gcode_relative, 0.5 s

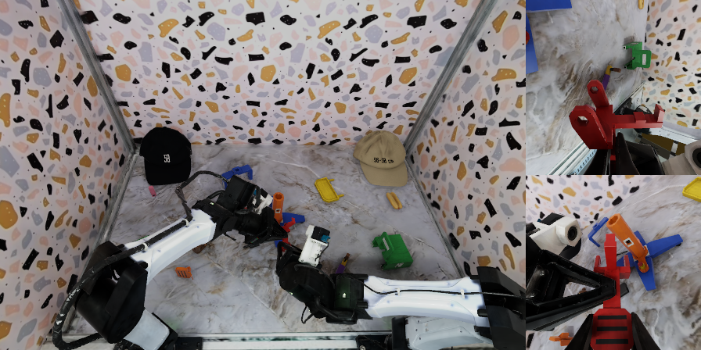R 206 -15 171, 87 29 -41, 0 -82 -58, 31. L 244 -5 175, 0 -82 -57, 0 -57 82, 5. Camera -139 70 867, 65 -3 -76, -2 -100 3

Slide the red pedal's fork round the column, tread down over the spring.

T1 G91 G1 X0.0 Y0.0 Z0.0 A0.2 B0.0 C-0.1 S18.7
T2 G91 G1 X-0.9 Y8.1 Z5.0 A-0.1 B-0.7 C-0.9 S20.4
